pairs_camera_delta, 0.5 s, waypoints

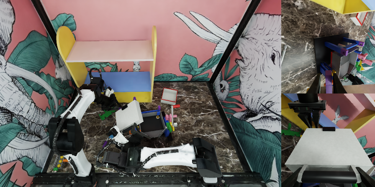R -61 180 700, -5 -62 78, 77 -52 -36, 84. L -134 82 848, 61 39 69, 77 -50 -39, 20. Camera 878, 0 -64 -77

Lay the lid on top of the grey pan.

R: position x=+10 y=+1 z=+0 rotation rx=-3.4 ry=-1.8 rz=+0.8 grip=-41 | L: position x=+0 y=+0 z=+0 rotation rx=+0.0 ry=+0.1 rz=+0.0 grip=-1
